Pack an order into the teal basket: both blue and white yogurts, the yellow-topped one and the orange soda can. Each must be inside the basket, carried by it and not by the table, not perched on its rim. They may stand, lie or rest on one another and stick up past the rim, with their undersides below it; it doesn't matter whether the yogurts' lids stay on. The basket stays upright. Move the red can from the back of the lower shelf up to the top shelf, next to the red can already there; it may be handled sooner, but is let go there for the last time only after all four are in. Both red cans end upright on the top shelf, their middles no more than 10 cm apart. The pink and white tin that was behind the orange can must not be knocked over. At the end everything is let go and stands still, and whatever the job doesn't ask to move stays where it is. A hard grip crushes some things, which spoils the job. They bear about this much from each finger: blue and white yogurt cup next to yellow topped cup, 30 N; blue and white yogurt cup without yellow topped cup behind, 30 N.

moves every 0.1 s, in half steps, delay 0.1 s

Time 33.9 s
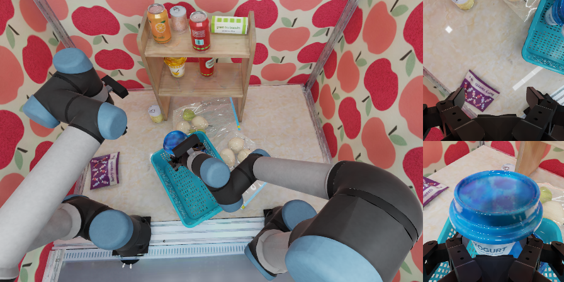C562 R468697340451569553573499568068 L414668354498600498578501438085

R496530400494476496500
R500516444496486498500
R502508470498494500500
R503506484
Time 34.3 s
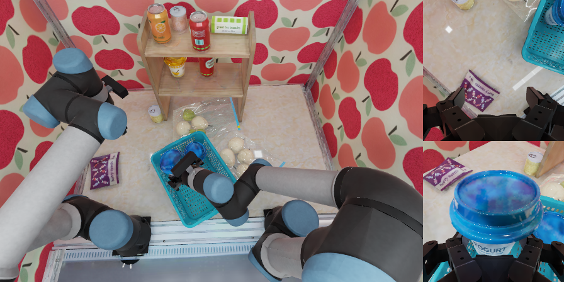C562 R466701326446571545564500577068 L414668354498600498578501438085

R503504490
R502502494
hold
hold
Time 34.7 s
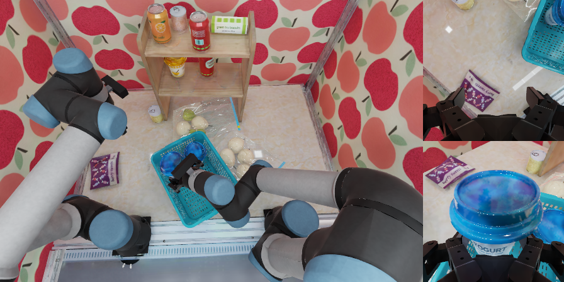C562 R467701324445571544563500577068 L414668354498600498578501438085

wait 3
R500512504
R502524504
R502536506
R502544506
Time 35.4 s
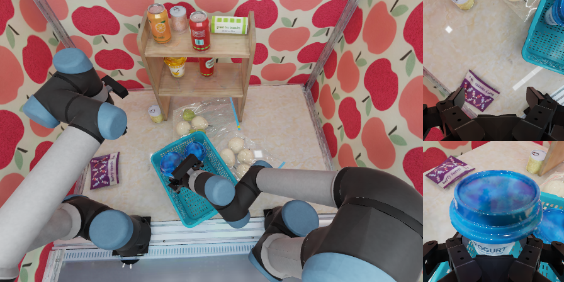C562 R467702324445571545564501577068 L414668354498600498578501438085

R504548506
R504544506
R504546506500498500500
R504548506
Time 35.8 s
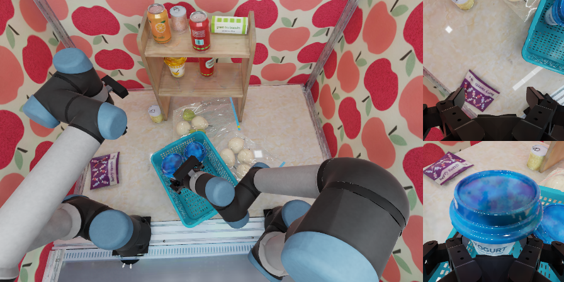C562 R467707325445571545564501577068 L414668354498600498578501438085

R504550506
R504552506
R504552506
R504548506
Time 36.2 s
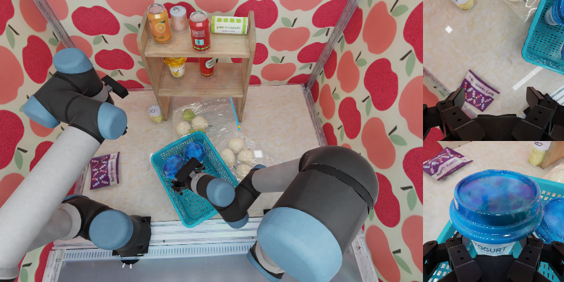C562 R467713326445570544563501578068 L414668354498600498578501438085

R504548506
R504548506
R504550506
R504550506
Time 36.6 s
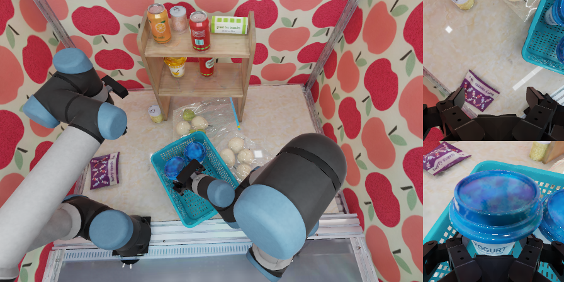C562 R468718327444570544563501578068 L414668354498600498578501438085

R504552506
R504548506
R504542506500498500500
R504538504
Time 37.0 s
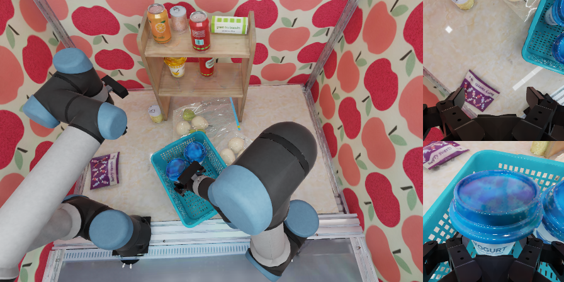C562 R468724327444570544563501578068 L414668354498600498578501438085

R504532504
R504528504
R502522502500500498516
R502516502500500498516
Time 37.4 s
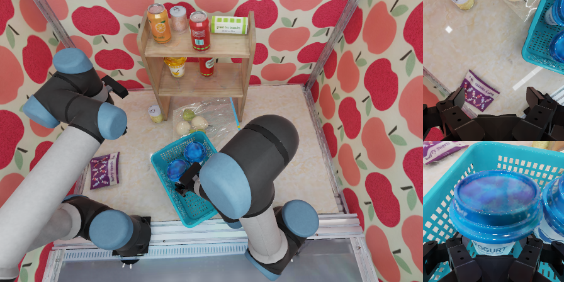C562 R468727328444570544562501578068 L414668354498600498578501438085

R502510502500500498516
R500506502500500498516
R500504502
hold
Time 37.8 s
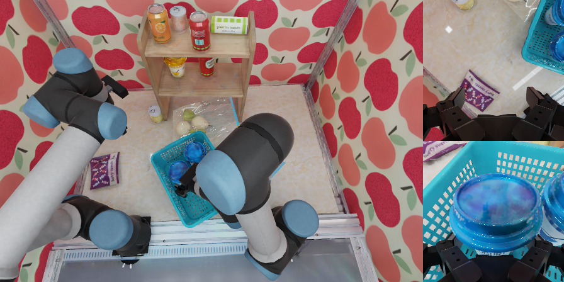C562 R468729328444570544562500578084 L414668354498600498578501438085

R506504496
R511504491
R517504487
R521502483
R523502481
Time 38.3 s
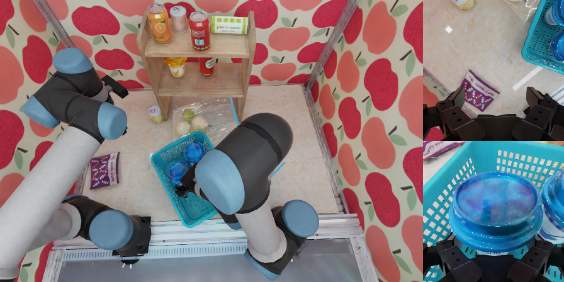C562 R469729327445571544562500578085 L414668354498600498578501438085

R525502482498500498500
R525502480
R525500480
R527490478493500492500
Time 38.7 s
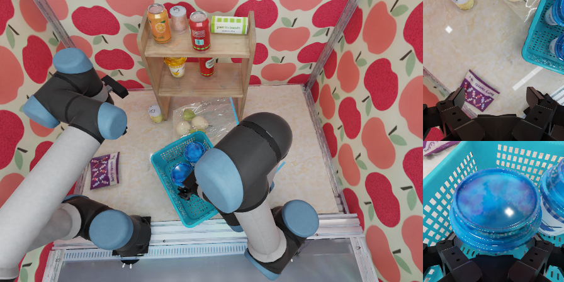C562 R472729325445571544562500578085 L414668354498600498578501438085

R530478476487500485500
R534470474481500479500
R536464472478500475500
R538446470483500479500
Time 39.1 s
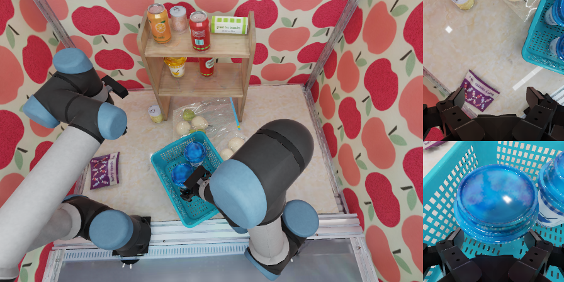C562 R475728322449576540562500578085 L414668354498600498578501438085

R538428470489500485500
R538412470495500492500
R538402470
R529422478
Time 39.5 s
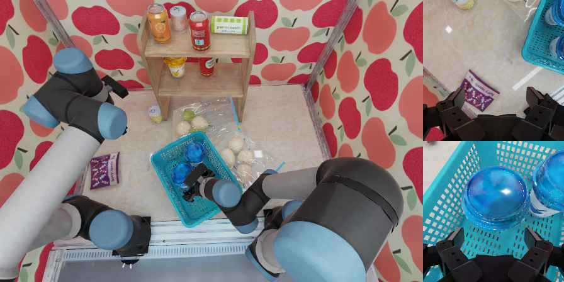C562 R479720319455582536562500578085 L414668354498600498578501438085

R521446485
R512468493
R506484496
R502492498
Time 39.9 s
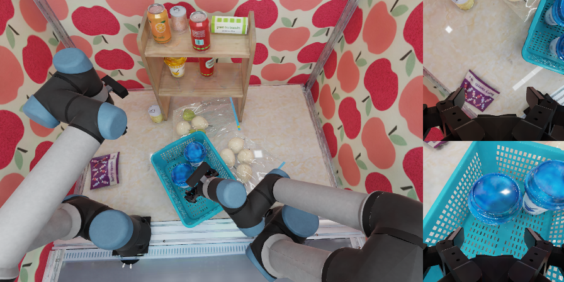C562 R482713317455582536562500578085 L414668354498600498578501438085

R500494500
hold
hold
hold
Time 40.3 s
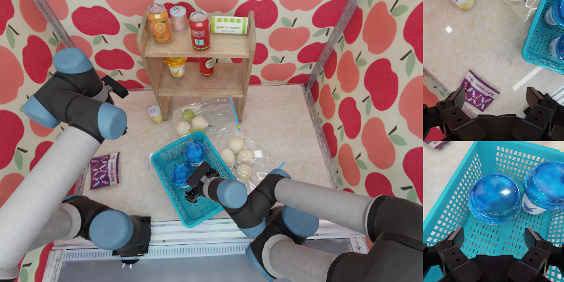C562 R483712316455582536562500578085 L414668354498600498578501438085

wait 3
R493494516500504500500
R476474559506510502500
R454446623512522507500
R431414698521536511500
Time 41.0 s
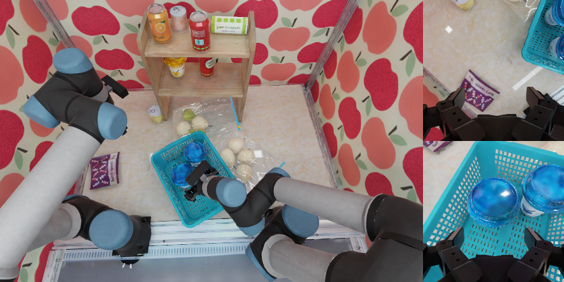C562 R481710320455581538564499577085 L414668354498600498578501438085

R417388771527548516500
R433406730523542513500
R433398772527548516500
R455426702521536513500
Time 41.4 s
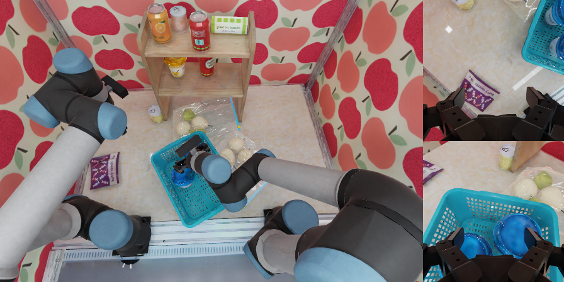C562 R472698349459574553577497564085 L414668354498600498578501438085

R456418746525544516500
R462414780529550520500
R473432731525542516500
R482432751527546518500
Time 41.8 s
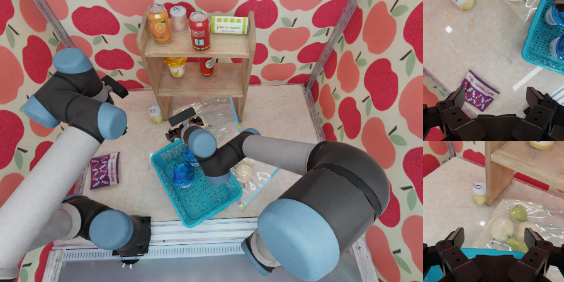C562 R467689374464566566586496551085 L414668354498600498578501438085

R493440744527546518500
R502448731525544518500
R506460689521536515500
R508474629515524511500
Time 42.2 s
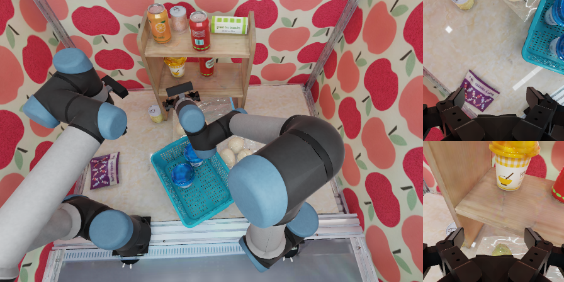C562 R465681407474555579595499532085 L414668354498600498578501438085

R505486576510514507500
R503494540504508502500
R503500518
R501502508
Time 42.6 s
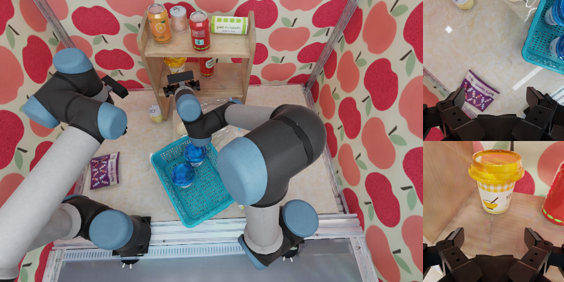C562 R466679415477551583597500526085 L414668354498600498578501438085

R502504504
hold
hold
hold
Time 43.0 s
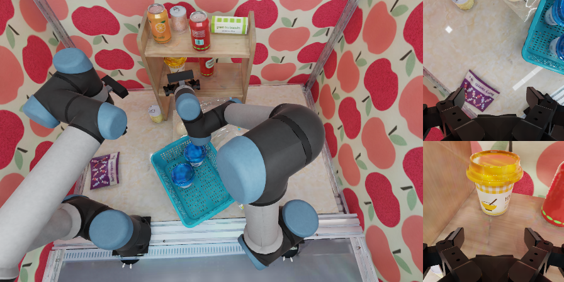C562 R466679416478551583597500525085 L414668354498600498578501438085

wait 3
R495500510
R493500522
R490502533
R489502541
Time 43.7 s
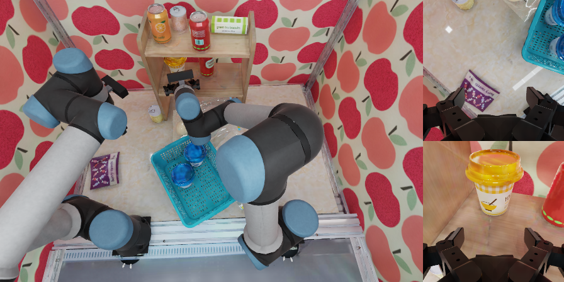C562 R465679418478552583597500525085 L414668354498600498578501438085

R489502545
R487502547500502500500
R487502547
R487502547
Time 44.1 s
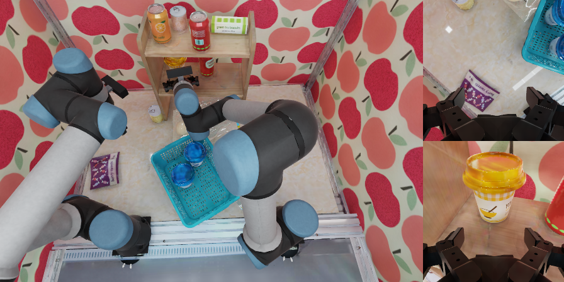C562 R464680423479552583597500525085 L414668354498600498578501438085

R487502547
R487502547
R487502547500502500500
R487502547
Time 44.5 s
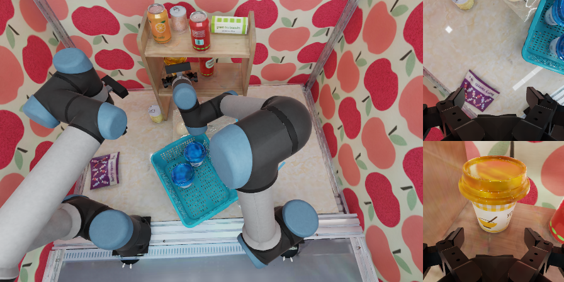C562 R463680428479552583597500524085 L414668354498600498578501438085

R487502547
R489502547
R489502543
R491502540
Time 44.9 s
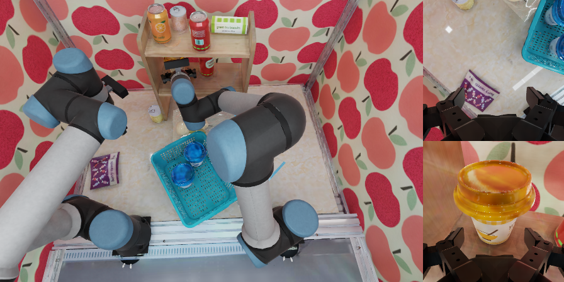C562 R461680434480552583597500523085 L414668354498600498578501438085

R492502532500502500500
R492500526
R495500520500502500479
R495500514500502500479
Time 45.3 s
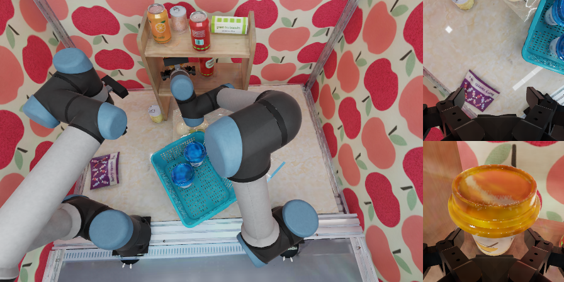C562 R461680438480552583597500523085 L414668354498600498578501438085

R498500508500500500479
R498500506500500500480
R500498502500500500494
hold
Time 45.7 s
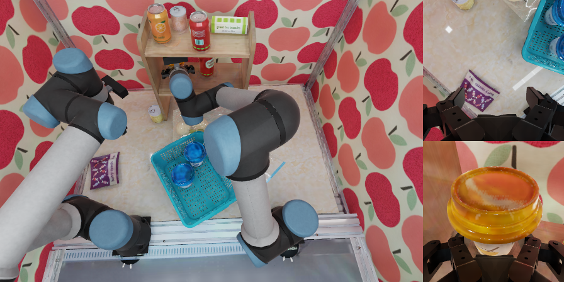C562 R460680439481552583597500523064 L414668354498600498578501438085

R500492500
R500486496
R503486484500504500500
R506486472502508500500
R508488462502510502500
